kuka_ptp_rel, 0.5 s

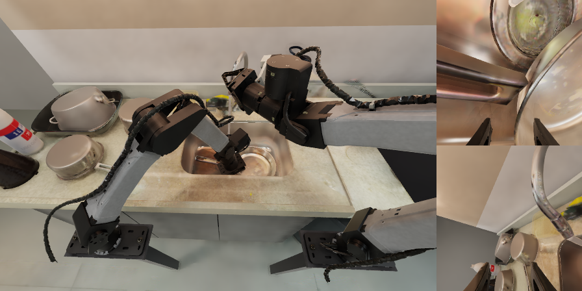R joints 45 82 48 25 9 64, 344 -7 440, 80 58 -14, 17 -44 -88, 45. L joints -48 144 82 -14 7 -73, 294 -44 33, 7 -27 -96, 41 -87 27, 44. Camera -83 1 712, 61 4 -79, 4 -100 -2

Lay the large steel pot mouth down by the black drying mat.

R: GRIP(44.2)
L: PTP_REL {A1 0.00, A2 1.32, A3 1.09, A4 0.22, A5 0.16, A6 -0.29}
L: GRIP(34.1)
